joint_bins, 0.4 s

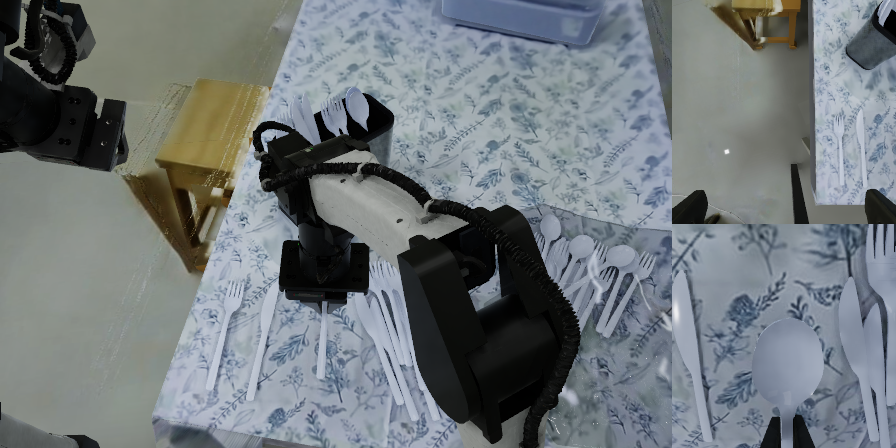R joints 41 115 92 -65 0 32, 292 24 67, 1 2 -100, 16 -99 -1, 8. L joints 13 78 99 -83 5 11, 283 278 303, 48 2 -88, 2 -100 -2, 94. Camera -143 -79 777, 62 13 -78, 20 -98 0

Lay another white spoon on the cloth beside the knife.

134 134 127 135 128 138 0 128 128 128 128 128 128 255
